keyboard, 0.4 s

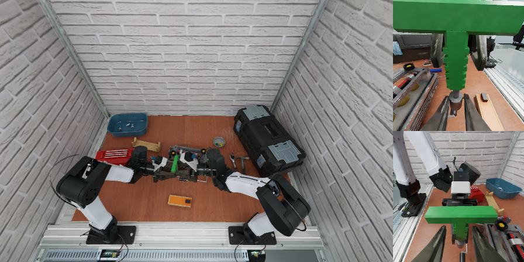R -80 698 358, -97 20 14, 14 1 99, 42. L -99 759 364, 98 13 -13, -13 0 -99, 19. Camera 886, 0 77 64, 100 -1 0

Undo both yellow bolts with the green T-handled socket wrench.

R> a1 x1 L> r1 w1 x19
